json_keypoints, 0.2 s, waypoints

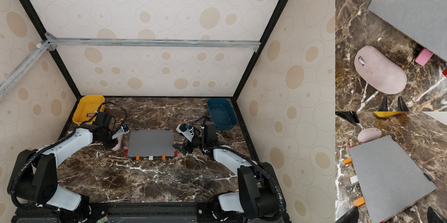R 305 -124 135, 40 78 -48, 89 -46 -1, 81. L 326 215 89, 36 -13 -92, -81 -54 -24, 13. Camera -129 -50 875, 65 -2 -76, -1 -100 2
{"right": {"points": [256.7, -218.0, 192.6, 260.0, -100.7, 136.0, 349.8, -147.7, 134.6]}, "left": {"points": [282.8, 230.2, 199.6, 312.5, 205.7, 84.8, 338.9, 223.5, 92.5]}}

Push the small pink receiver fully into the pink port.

{"right": {"points": [256.7, -218.0, 192.7, 259.6, -100.5, 136.1, 350.2, -147.9, 134.7]}, "left": {"points": [303.7, 229.3, 173.8, 303.0, 196.8, 57.8, 324.3, 199.5, 58.9]}}
